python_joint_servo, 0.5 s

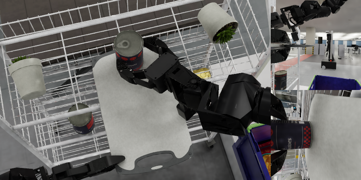R joints -46 -37 84 -86 112 -2 25, 594 -35 99, 78 42 -46, -47 88 2, 75. L joints -34 35 -80 -48 -81 -41 68, 333 59 49, 5 -100 -1, -4 0 -100, 7. Camera 153 70 1093, 31 -9 -95, -28 -96 0
right.servo_j([-0.808, -0.638, 1.465, -1.508, 1.957, -0.032, 0.443])
right.gripper.move(0.075)
left.servo_j([-0.602, 0.608, -1.399, -0.841, -1.420, -0.717, 1.184])
left.gripper.move(0.007)

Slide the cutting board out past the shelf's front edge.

right.servo_j([-0.805, -0.636, 1.462, -1.505, 1.957, -0.031, 0.439])
right.gripper.move(0.091)
left.gripper.move(0.046)
